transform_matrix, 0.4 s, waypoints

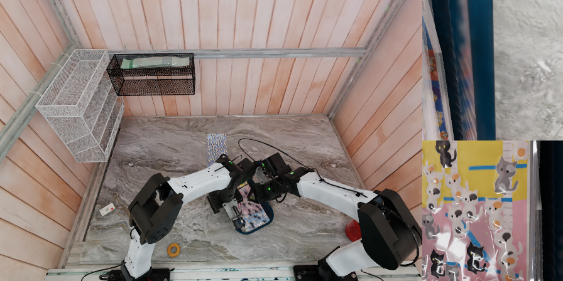R 261 -97 71, 16 45 -88, 34 -86 -38, 33. L 227 18 68, -1 3 -100, -41 91 3, 66. Camera -108 68 874, 63 -1 -78, -2 -100 -1
right matrix: 0.927 0.339 0.158 0.261 0.239 -0.861 0.448 -0.097 0.288 -0.378 -0.880 0.071; gripper: 0.033
left matrix: -0.913 -0.408 -0.012 0.227 -0.408 0.913 0.028 0.018 0.000 0.031 -1.000 0.068; gripper: 0.066

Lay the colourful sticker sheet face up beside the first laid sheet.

right matrix: 0.955 0.295 0.016 0.258 0.181 -0.628 0.757 -0.086 0.233 -0.720 -0.654 0.108; gripper: 0.017
left matrix: -0.915 -0.404 0.002 0.228 -0.404 0.915 0.013 0.017 -0.007 0.011 -1.000 0.065; gripper: 0.067
